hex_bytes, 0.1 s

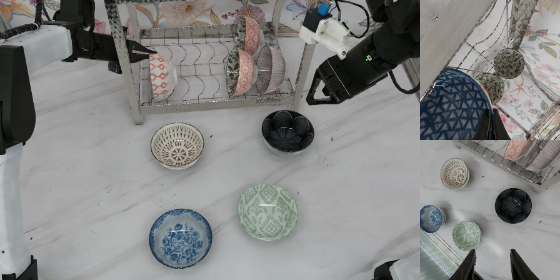R 185 458 421, -39 90 22, 78 19 60, 40. L -138 583 663, 81 47 35, 16 -75 65, 6. Camera 708, 0 81 58, 100 0 0

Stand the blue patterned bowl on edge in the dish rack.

80080080080080080090F8008008007FD8087F8FFF
